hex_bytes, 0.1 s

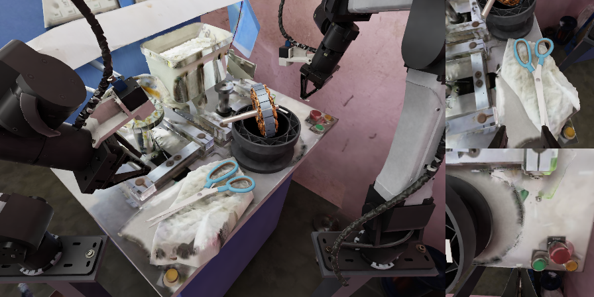R 221 389 586, -20 97 10, 64 6 77, 4. L -131 309 272, 56 72 40, 58 0 -81, 33. Camera 506, 0 71 70, 100 -1 0

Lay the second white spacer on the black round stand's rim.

7E87B17937D68078D8FE5800800800800800800A1F
